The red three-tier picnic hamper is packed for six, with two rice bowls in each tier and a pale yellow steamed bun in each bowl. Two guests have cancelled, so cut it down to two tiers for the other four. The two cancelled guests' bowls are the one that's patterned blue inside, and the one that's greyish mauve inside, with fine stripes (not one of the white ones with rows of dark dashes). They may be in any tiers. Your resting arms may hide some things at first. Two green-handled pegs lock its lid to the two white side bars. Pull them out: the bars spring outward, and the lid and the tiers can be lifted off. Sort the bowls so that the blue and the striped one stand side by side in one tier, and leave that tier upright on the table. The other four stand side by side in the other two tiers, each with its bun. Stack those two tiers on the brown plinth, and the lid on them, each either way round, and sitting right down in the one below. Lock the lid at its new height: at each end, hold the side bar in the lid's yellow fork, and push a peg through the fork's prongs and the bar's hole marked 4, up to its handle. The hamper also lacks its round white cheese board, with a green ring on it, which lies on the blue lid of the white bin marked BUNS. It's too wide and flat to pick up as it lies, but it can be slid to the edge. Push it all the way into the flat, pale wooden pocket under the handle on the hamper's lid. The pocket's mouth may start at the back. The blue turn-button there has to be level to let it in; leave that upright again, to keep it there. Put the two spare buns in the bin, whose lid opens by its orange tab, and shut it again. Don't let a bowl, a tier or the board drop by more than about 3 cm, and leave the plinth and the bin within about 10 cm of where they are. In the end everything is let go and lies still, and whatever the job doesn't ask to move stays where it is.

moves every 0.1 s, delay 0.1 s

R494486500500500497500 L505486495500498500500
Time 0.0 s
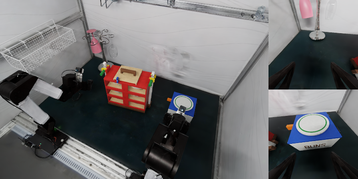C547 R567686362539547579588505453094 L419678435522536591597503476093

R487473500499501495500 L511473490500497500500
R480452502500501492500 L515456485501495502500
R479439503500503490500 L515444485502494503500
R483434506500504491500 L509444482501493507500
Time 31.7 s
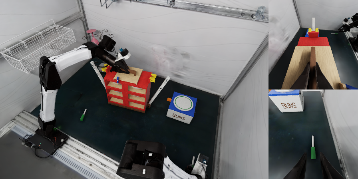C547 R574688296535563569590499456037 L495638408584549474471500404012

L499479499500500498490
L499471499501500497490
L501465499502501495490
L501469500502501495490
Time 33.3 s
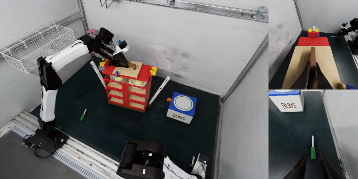C547 R574688296535563569590499456037 L495628408585547476472501404012

L501497499
L500497499
L499498499
hold
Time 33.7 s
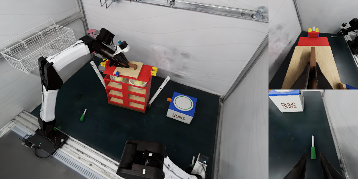C547 R574688296535563569590499456037 L496627408585546475471503404012

hold
hold
L501498485
L503496470500501501490
L503494469
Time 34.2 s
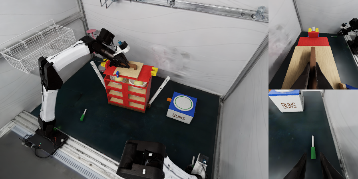C547 R574688296535563569590499456037 L496630406584546473470500405012

L504484463
L503479463503497498490
L503482461503495499490
L503484473503495499490
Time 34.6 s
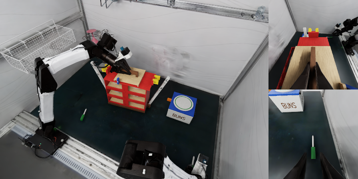C547 R574688296535563569590499456037 L499628389583546469465499406012

L507487475503494499490
L509491475503492500490
L510494469502490501490
L508491476503491500490
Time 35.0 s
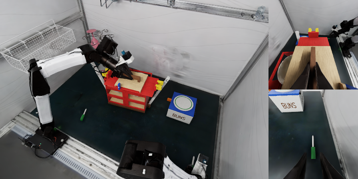C547 R574688296535563569590499456037 L501628380583547469466498406012

L511489477503490498490
L513490479503488497490
L516495476503487498490
L513493483503489498490
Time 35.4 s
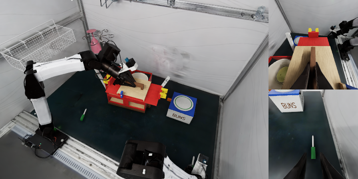C547 R574688296535563569590499456037 L506630366582549471468498405012

L516494484503488497490
L519497487503485496490
L522503485503483497490
L518498490503486496490
